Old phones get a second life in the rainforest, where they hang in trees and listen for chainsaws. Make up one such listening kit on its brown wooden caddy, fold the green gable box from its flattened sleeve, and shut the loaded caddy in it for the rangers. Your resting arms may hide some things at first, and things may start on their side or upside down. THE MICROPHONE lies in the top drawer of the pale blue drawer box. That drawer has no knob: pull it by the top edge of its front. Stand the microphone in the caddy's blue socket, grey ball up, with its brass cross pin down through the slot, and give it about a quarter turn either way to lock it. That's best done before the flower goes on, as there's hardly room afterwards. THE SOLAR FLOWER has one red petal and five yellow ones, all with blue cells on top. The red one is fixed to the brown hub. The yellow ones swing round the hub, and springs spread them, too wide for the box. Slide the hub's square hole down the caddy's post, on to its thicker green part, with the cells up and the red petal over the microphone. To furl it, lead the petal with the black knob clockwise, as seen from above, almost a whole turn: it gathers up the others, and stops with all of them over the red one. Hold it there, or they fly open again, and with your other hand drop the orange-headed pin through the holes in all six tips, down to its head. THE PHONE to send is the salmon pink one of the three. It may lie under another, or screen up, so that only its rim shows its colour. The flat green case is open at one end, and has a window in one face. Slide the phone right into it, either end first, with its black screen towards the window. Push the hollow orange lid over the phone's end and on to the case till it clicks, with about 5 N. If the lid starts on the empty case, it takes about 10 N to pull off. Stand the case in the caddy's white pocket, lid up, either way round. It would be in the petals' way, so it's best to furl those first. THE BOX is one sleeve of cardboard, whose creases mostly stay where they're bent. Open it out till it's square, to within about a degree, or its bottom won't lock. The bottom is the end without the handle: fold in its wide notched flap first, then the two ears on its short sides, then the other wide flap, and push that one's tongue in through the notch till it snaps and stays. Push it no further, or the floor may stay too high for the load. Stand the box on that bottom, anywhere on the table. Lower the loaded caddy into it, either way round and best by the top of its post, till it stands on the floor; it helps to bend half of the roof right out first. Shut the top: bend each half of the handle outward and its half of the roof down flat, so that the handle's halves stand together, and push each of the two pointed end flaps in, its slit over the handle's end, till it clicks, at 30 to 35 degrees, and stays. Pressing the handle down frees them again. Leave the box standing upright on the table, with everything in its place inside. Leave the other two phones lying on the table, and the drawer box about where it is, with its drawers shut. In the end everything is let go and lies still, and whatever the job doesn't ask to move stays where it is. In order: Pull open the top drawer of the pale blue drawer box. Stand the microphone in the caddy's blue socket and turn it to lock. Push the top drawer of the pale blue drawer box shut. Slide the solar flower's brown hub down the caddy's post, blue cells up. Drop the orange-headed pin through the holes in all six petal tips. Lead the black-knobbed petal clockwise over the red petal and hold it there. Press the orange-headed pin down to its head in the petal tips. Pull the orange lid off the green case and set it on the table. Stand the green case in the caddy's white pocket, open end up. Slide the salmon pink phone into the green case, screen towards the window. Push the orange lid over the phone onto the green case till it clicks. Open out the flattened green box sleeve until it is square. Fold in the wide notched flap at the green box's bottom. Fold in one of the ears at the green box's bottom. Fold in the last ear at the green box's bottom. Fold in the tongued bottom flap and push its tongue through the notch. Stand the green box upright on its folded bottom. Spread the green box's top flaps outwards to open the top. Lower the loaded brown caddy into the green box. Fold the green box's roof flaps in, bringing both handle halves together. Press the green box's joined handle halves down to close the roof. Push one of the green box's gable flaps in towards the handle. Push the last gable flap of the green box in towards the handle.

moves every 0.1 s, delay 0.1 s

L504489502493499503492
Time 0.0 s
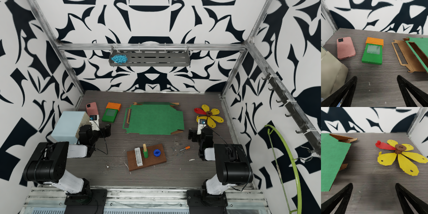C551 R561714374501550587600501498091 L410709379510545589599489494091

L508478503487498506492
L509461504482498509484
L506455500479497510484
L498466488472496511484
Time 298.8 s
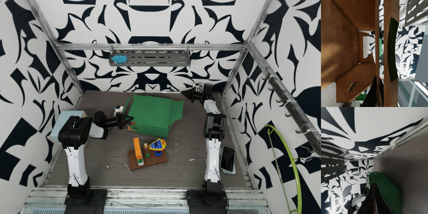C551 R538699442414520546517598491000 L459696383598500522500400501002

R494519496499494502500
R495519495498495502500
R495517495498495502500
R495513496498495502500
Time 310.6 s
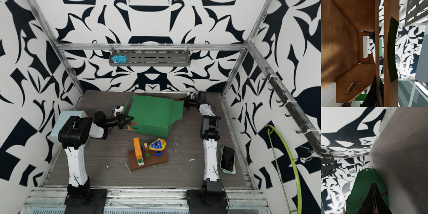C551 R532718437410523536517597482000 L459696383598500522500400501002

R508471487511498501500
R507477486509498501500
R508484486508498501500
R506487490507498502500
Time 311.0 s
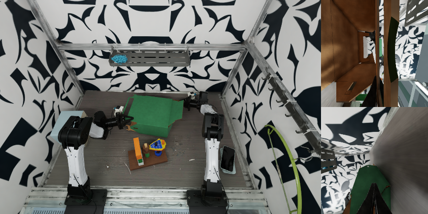C551 R532714432409522536518597485000 L459696383598500522500400501002

R505487491506498502500
R505485492506498502500
R505485491505498502500
R505484493506498502500
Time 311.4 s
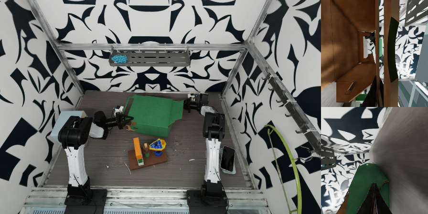C551 R532714428409522536518597486000 L459696383598500522500400501002

R504484494506498502500
R504484493506498502500
R504484492505498502500
R504484492505498502500
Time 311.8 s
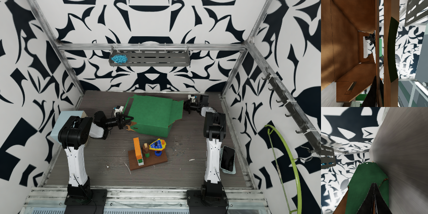C551 R532714426409522536518597486000 L459696383598500522500400501002

R504484495505498502500
R504483498506498502500
R504484500506498502500
R504484500506498502500
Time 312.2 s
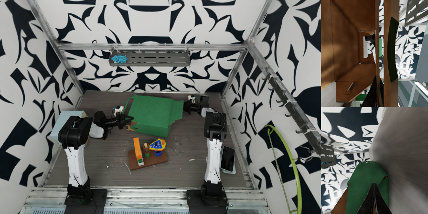C551 R532714424409522537518597486000 L459696383598500522500400501002

R504484500505498502500
R504484500505498502500
R503485500504498502500
R502488500503498501500
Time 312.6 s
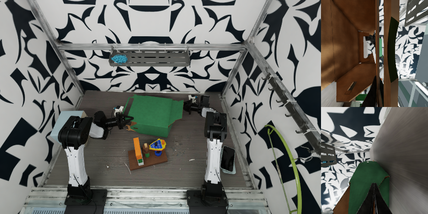C551 R533713424409520537517598489000 L459696383598500522500400501002

R500494500
hold
hold
R500501502
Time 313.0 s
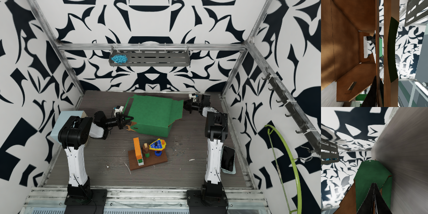C551 R533710424408518536516598492000 L459696383598500522500400501002

R500502501
R500504501
R500505500
R500504500
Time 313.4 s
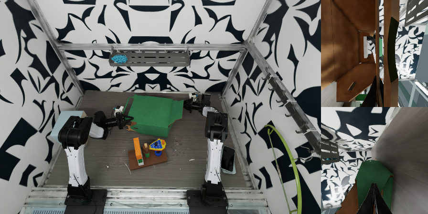C551 R533709424408518535516598492000 L459696383598500522500400501002

R500504501
R500504501
R501504501
R499504496
R497504491
R495504486
R494500484
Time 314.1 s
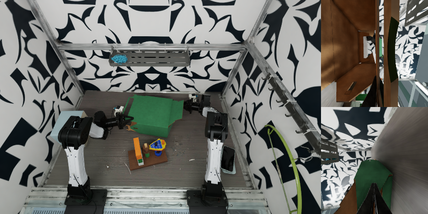C551 R533711423408519535516598491000 L459696383598500522500400501002

R493495487
R490492488
R487493488
R484494488
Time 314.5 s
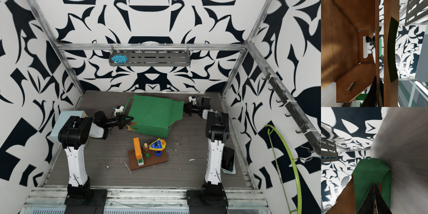C551 R532711418409519536517598490000 L459696383598500522500400501002

R482495489
R481495490
R480496491
R479496493
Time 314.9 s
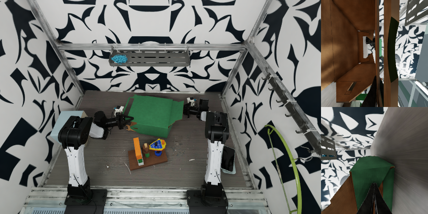C551 R528711415409519536517598491000 L459696383598500522500400501002

R479496495
R479496497
R484496497
R488496498
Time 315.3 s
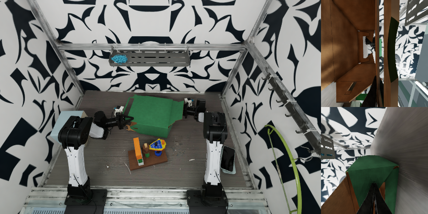C551 R524711414409519536517598491000 L459696383598500522500400501002

R490496497
R491496496
R490496496
R491496496
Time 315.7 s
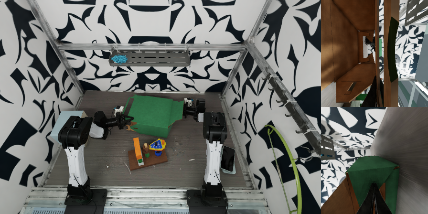C551 R524711415409519537517598491000 L459696383598500522500400501002

R498496497
R506496498
R513497499
R513498499
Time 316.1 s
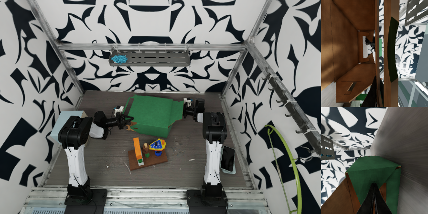C551 R523711414409520537518598491000 L459696383598500522500400501002

R516498500
R516497501
R518497502
R520496504
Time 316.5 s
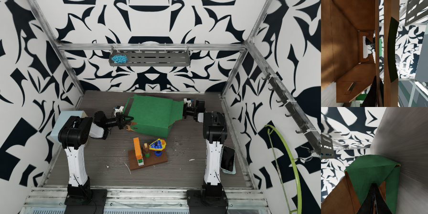C551 R523711413409520536518598491000 L459696383598500522500400501002

R521497504
R521498504
R518499503
R515500502
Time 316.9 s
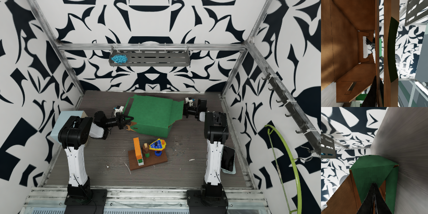C551 R526710414409519536518598491000 L459696383598500522500400501002

R512501501
R512501502
R512501502
R512500502
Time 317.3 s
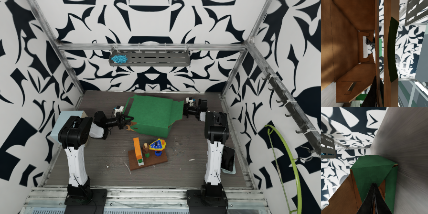C551 R527710414408519535518598491000 L459696383598500522500400501002

R510501502
R506503501
R502504500
R499504499
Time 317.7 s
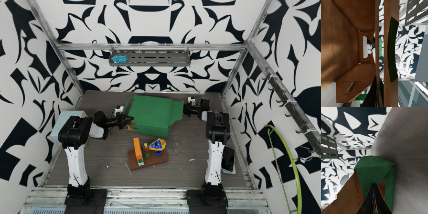C551 R530709415409519536517598492000 L459696383598500522500400501002

R499505499
R499505500
R499505500
R499505500
R499505500
R500505500
R500505500
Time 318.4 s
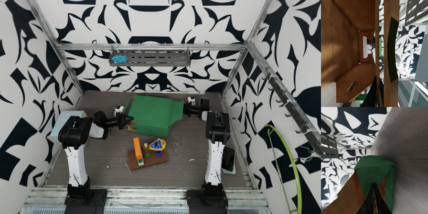C551 R530709415408519536517598492000 L459696383598500522500400501002

R500503500
hold
hold
hold
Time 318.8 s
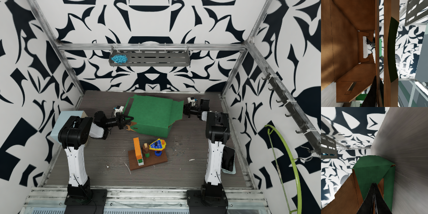C551 R530710414408519536517598492000 L459696383598500522500400501002

R514482506499504500500
R528464512499507500500
R537445514498510499500
R542427514499512498500
R529435508500509497500
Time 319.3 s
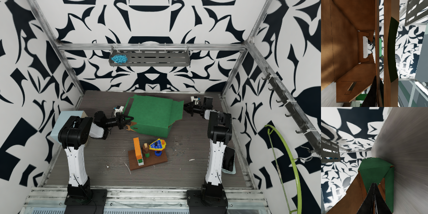C551 R537705417410520540516598487000 L459696383598500522500400501002

R515431498500509495500
R507434488497509493500
R492441472494508488500
R480445459493507484500
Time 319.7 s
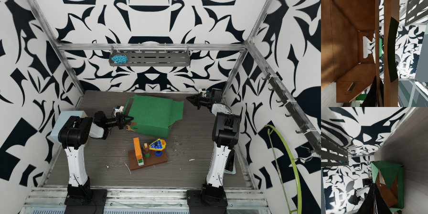C551 R544686418415523547518597486000 L459696383598500522500400501002

R471469453492505481500
R469494452489503481500
R475515459488504481500
R489521472489504486500
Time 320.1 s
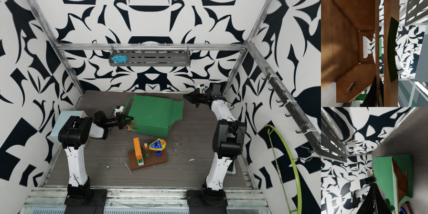C551 R534672406421537548532593481000 L459696383598500522500400501002

R493519477492504487500
R495513481495502489500
R492509480497501490500
R491505481498500491500
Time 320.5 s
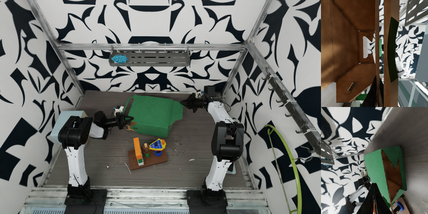C551 R531680401426550544541586471000 L459696383598500522500400501002

R493502483499501492500
R495500486500501493500
R496500486500501494500
R496499487500500494500
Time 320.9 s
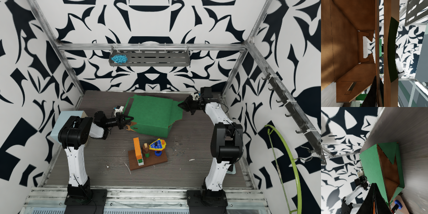C551 R528683398428555542546583468000 L459696383598500522500400501002

R496499487500500494500
R495498487500500494500
R497497489501500495500
R499495490501501496500
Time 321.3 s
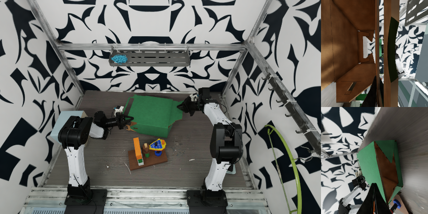C551 R527685396430558541548581467000 L459696383598500522500400501002

R500494491502501497500
R501493492502501497500
R500492492502500498500
R500491493502500498500
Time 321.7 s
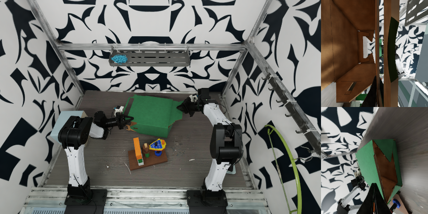C551 R527685395431560541549580466000 L459696383598500522500400501002

R499492494
R499496496
R500502498
R501505499
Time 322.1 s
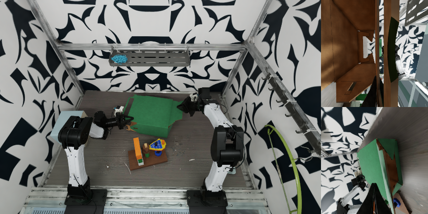C551 R526682394431559542550580469000 L459696383598500522500400501002

R501504499
R500502500
hold
hold
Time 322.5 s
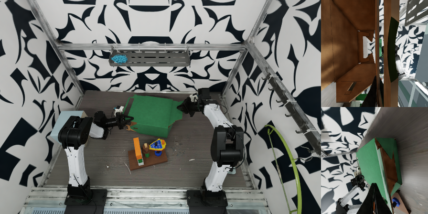C551 R526683394432560541551580468000 L459696383598500522500400501002

hold
R505508500
R510515500
R514521499
R515522500
R515522502
R512524503
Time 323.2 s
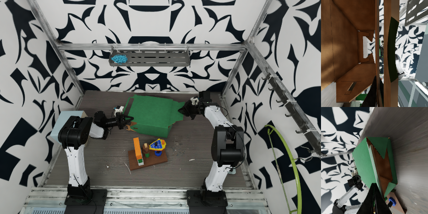C551 R529689392433562541552579466000 L459696383598500522500400501002

R508526504502499502500
R505529504
R502530504
R499530505
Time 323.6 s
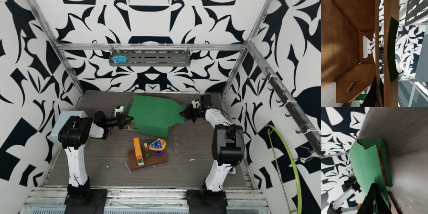C551 R532696391433562541552579467000 L459696383598500522500400501002

R496529505
R493529506
R490527506
R486525507
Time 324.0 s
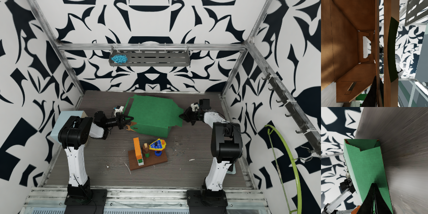C551 R531704392433561542552579468000 L459696383598500522500400501002

R483522506
R482520506
R481519505501496504500
R480518505502491507500
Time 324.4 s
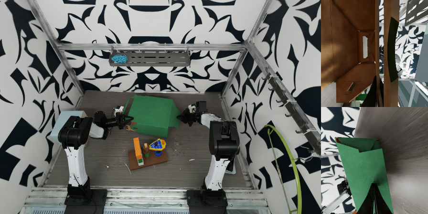C551 R528708393432560542552580469000 L459696383598500522500400501002

R479516505503486510500
R478512505504483512500
R476506505504486510500
R476501503503490508500
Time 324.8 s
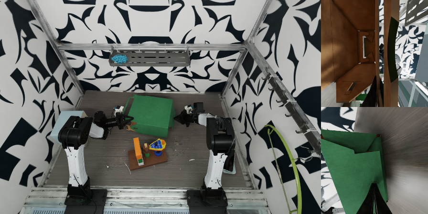C551 R523714394425555536549583475000 L459696383598500522500400501002

R479498502502494506500
R478497502502495505500
R479496503501495505500
R479497504501496505500
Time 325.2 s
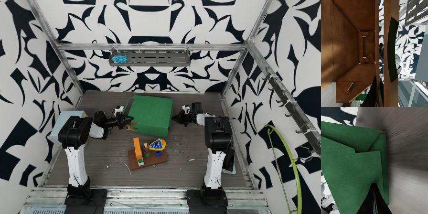C551 R520714394422553534549585478000 L459696383598500522500400501002

R480497504500497504500
R480496505501497504500
R480495505501497504500
R483496505501497504500
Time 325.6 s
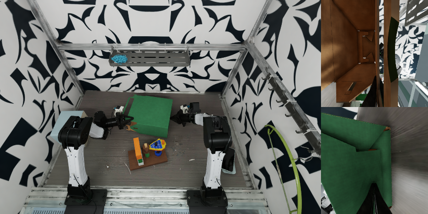C551 R517714395422553533548585479000 L459696383598500522500400501002

R484496505501497504500
R485496504501497504500
R485496504501497504500
R485496504501497504500
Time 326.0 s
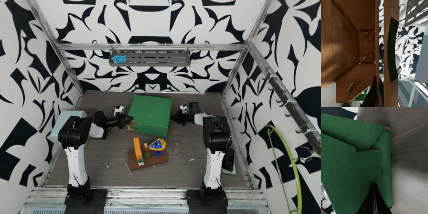C551 R517714395422553534548585478000 L459696383597500522500400501002

R485496504502496504500
R486496502502496504500
R489496499501496503500 L503500498
R491496497500497503500 L504499497
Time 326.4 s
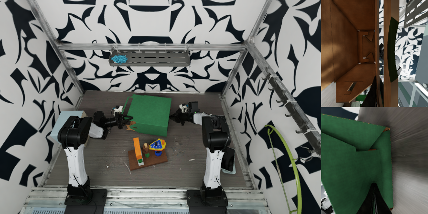C551 R515714397422552534547585479000 L458696384597500524500400501002

R492496496500497503500 L504500497
R493497496500497503500 L504499497
R495497496500497502500 L503499497
R495497496500497502500 L503499497
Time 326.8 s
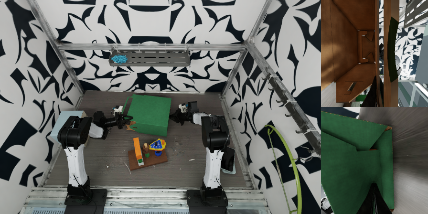C551 R515714397421552534547586479000 L458696384597500524500400501002

R495497496500498502500 L503499497
R495497496500498502500 L503499497
R495497496500498502500 L503499497
R495497496500498502500 L503499497
R495497496500497502500 L503499497
R495497496500497502500 L503499497
R495497496500497502500 L503499497
R495497496500497502500 L503499497
R493498497500497502500 L503499498
R491498498500497502500 L503500498
R489499499500498502500 L502499498
R489499499 L502499498
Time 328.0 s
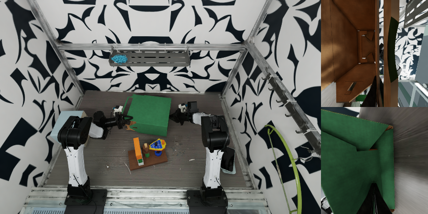C551 R513714397421551533547586480000 L458696384597500524500400501002

R493500500 L502499498
R502501502
R508501505
R510501506500503499500 L498499500
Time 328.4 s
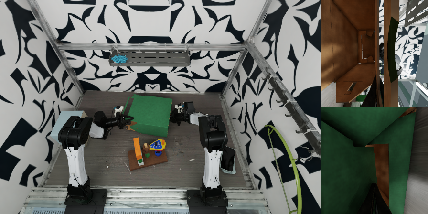C551 R508713395418549530545587481000 L459696383597500523500400500002

R511500506501503499500 L498499500
R511500506501503499500
R510500506501503498500
R510500506501503498500
R510500506501503498500
R510500506501503498500
R507500504
R506500504
R503501502
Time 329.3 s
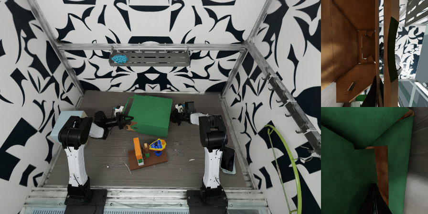C551 R509713396418549530545587481000 L459696383597500523500400501002

R502501501
R502501501
R502501501
hold
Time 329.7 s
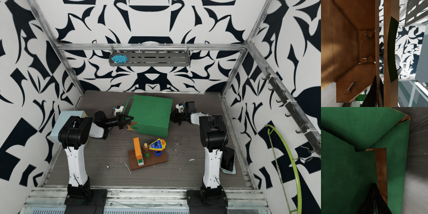C551 R510714396419549531546587481000 L459696383597500522500400501002

hold
hold
hold
hold
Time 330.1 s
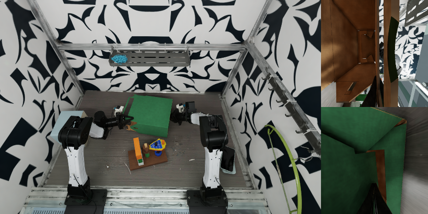C551 R511714397420550532546586480000 L459696383598500522500400501002

hold
R499498499
R499498499
R509492496
R520486492
R518486491
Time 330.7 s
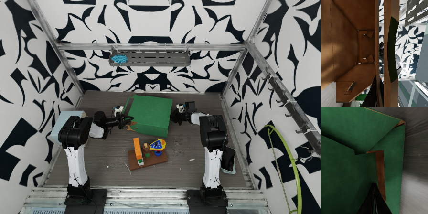C551 R511714397420551532547586480000 L459696383598500522500400501002

R520484488
R517488484498498502500
R515492481496497502500
R510498482495497502500
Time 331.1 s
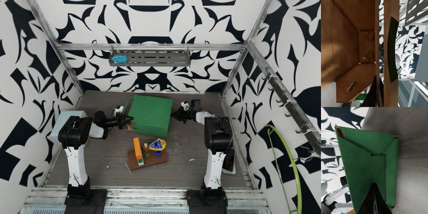C551 R518708397421550535547587483000 L459696383598500521500400501002

R511500484495498502500
R511501485495499501500
R511500485495499501500
R510498485496499501500
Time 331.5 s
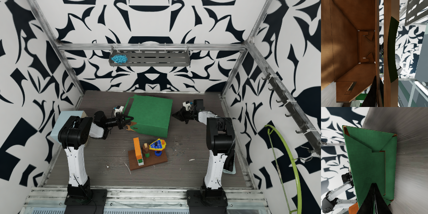C551 R521706395420550534547587483000 L459696383598500521500400501002

R509499486496499502500
R508500486495498502500
R508501486495498502500
R507501486495499502500
